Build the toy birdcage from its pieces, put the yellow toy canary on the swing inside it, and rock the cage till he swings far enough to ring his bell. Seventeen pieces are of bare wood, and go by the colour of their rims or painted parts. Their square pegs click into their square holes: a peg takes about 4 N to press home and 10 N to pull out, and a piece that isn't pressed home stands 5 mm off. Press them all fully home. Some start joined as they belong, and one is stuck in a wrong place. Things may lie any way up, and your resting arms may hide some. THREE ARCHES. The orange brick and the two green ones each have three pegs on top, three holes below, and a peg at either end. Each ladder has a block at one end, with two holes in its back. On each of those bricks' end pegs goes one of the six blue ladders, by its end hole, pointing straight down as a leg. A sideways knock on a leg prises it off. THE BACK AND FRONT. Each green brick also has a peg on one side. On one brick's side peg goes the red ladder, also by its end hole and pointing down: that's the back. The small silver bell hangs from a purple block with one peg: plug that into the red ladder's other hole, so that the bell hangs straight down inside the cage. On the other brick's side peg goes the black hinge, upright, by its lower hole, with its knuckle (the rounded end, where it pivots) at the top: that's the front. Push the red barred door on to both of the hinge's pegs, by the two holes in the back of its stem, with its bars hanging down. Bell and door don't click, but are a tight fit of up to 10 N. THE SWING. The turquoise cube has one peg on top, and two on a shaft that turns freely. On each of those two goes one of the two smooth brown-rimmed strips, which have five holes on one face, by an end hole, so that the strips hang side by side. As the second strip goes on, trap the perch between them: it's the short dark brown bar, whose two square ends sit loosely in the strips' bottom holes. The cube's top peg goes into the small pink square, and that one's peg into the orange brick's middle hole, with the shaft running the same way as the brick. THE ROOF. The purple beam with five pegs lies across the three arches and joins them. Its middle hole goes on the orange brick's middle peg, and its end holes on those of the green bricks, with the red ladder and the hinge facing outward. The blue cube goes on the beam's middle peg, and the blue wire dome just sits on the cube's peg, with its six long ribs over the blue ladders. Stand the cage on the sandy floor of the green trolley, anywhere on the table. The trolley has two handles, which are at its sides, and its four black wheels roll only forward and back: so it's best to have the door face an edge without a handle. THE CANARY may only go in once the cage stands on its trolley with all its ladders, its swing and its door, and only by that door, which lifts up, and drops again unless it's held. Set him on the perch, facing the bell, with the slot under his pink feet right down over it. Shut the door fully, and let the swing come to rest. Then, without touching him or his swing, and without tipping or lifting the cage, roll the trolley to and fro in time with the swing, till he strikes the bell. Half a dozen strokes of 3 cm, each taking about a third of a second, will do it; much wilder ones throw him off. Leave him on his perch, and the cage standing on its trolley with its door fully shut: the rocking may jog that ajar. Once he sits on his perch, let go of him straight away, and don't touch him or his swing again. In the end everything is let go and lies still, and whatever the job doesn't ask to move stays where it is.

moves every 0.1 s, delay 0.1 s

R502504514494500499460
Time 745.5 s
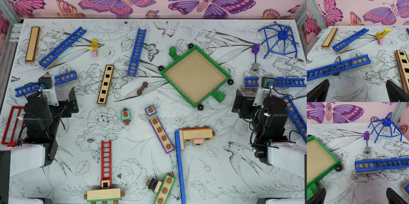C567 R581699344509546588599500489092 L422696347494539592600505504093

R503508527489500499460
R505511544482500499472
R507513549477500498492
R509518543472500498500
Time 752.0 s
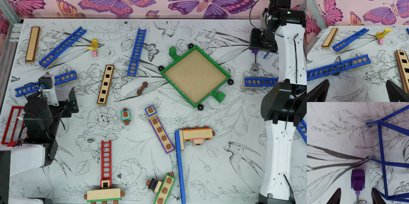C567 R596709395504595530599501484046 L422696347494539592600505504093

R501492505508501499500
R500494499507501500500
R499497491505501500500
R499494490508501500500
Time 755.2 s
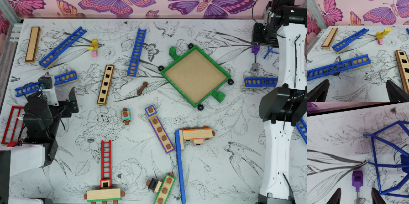C567 R597703398505593537599501483046 L422696347494539592600505504093

R501509506501500500500
R501509507
R501509504502500500500
R500509501502500500500
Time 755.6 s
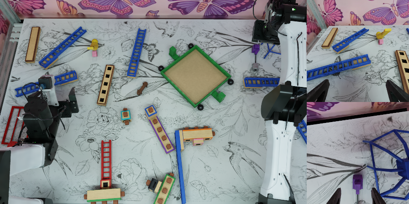C567 R597701400506591541599501483046 L422696347494539592600505504093

R500511498502501500500
R499530489497501500500
R498541482495501500500
R498539479497501500500
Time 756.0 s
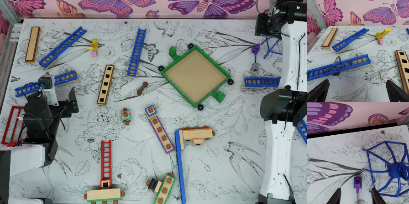C567 R597694402507588548599501483046 L422696347494539592600505504093

R497536476500500500500
R496536471503500500500
R495533464505500500500
R495523459508500499500
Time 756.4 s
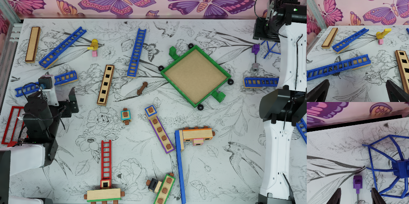C567 R597700400506590543598501483046 L422696347494539592600505504093

R494511454512500499500
R494504451515500498500
R493504447515500498500
R493505444516500498500
R493505443516500498500
R493505443516500498500
R493505443516500498500
R493506443516500498500
R493506443516500498500
R493506443516500498500
R493506443516500498500
R493506443516500498500
R493506443516500498500
R493506443516500498500
R493506442516500498500
R493506442516500498500
R493506442516500498500
R493506442516500498500
R493506442516500498500
R500497504500500500486
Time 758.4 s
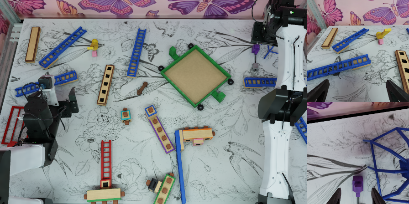C567 R597703400506591540598501483046 L422696347494539592600505504093

R501496507500500500486
R500497498501500500492
R500494495504500500500
R499497491503500500500
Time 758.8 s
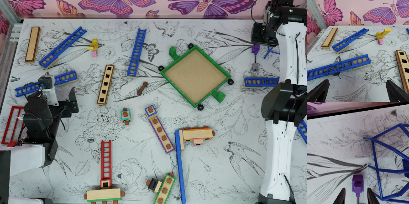C567 R597705399506593537598501483032 L422696347494539592600505504093

R499494487507500499500
R500485501517500498500
R500490496516500498500
R500491496514500499500
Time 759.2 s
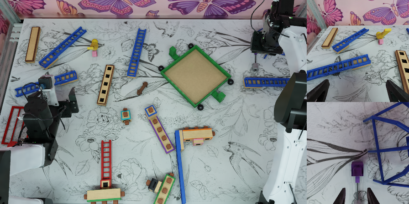C567 R596706390506593537598501483032 L422696347494539592600505504093

R500491502513500499500
R501493504510500499500
R500496501508500499500
R500497499506500500500
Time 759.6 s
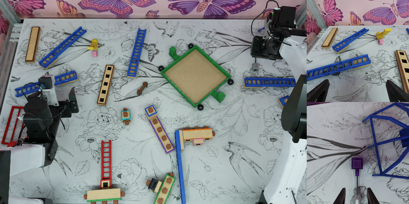C567 R595705388507589546598501483032 L422696347494539592600505504093

R500498494505500500500
R499497494505500500500
R499497493505500500500
R500497496505500500500
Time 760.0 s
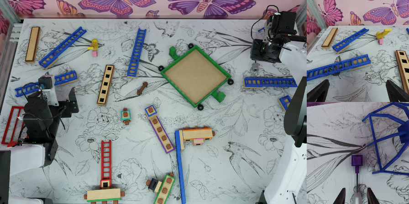C567 R595705386507587549598501483032 L422696347494539592600505504093

R500497499504500500500
R500497501
hold
hold
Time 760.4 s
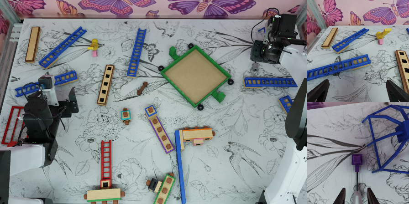C567 R595704386508585552598502483032 L422696347494539592600505504093

R500500498
R500500498
hold
hold
